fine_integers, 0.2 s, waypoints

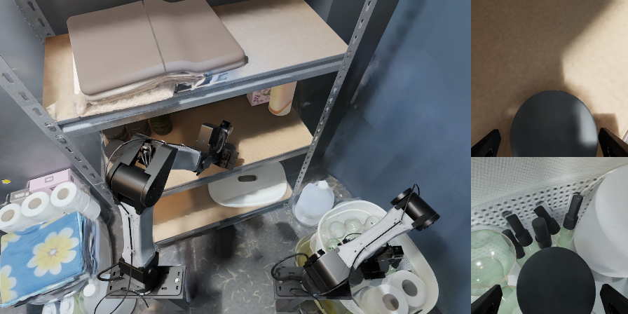R 111 -539 143, 0 -70 -71, -100 -1 0, 94. L 435 26 374, 60 -32 -73, -48 -88 -1, 95. Camera -139 -16 1195, 56 0 -83, 0 -100 0
11128,-53859,14268,17685,-17586,7275,9367,43512,2557,37407,26839,-6934,10658,9460

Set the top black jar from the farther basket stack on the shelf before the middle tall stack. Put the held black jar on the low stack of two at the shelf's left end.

11104,-54076,13112,17933,-17718,7206,9460,44225,2302,36836,26839,-6714,10875,9460
